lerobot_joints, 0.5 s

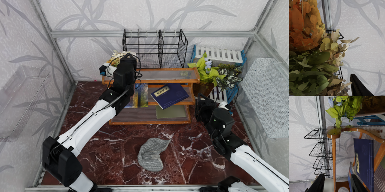R joints 25 57 37 13 18 91, 347 -201 291, 99 12 -11, -11 -1 -99, 44. L joints -32 91 88 1 -33 -87, 463 119 423, 100 2 -3, 3 -8 100, 50. Camera -125 52 885, 64 0 -77, 0 -100 0
{"right_j1.pos": 24.9, "right_j2.pos": 56.7, "right_j3.pos": 36.7, "right_j4.pos": 13.3, "right_j5.pos": 17.5, "right_j6.pos": 91.4, "right_grip.pos": 48, "left_j1.pos": -32.0, "left_j2.pos": 91.3, "left_j3.pos": 87.8, "left_j4.pos": 1.4, "left_j5.pos": -32.8, "left_j6.pos": -86.9, "left_grip.pos": 54}

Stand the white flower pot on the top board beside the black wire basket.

{"right_j1.pos": 24.9, "right_j2.pos": 56.7, "right_j3.pos": 36.7, "right_j4.pos": 13.3, "right_j5.pos": 17.5, "right_j6.pos": 91.4, "right_grip.pos": 48, "left_j1.pos": -31.9, "left_j2.pos": 91.4, "left_j3.pos": 88.5, "left_j4.pos": -1.1, "left_j5.pos": -32.8, "left_j6.pos": -86.6, "left_grip.pos": 85}
